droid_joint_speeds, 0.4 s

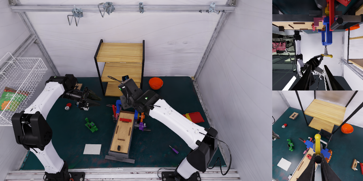R joints 48 91 94 -50 19 18, 327 -28 282, 68 26 -69, 36 -93 0, 14. L joints -4 104 96 -84 67 -85, 318 131 258, -6 -92 -39, 99 -9 5, 31. Camera -139 -67 873, 66 0 -75, -1 -100 0

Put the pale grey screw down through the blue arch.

[0.01, -0.04, -0.21, 0.20, 0.01, 0.00, 1.00, 0.00, 0.00, 0.00, 0.00, 0.00, 0.00, 0.66]
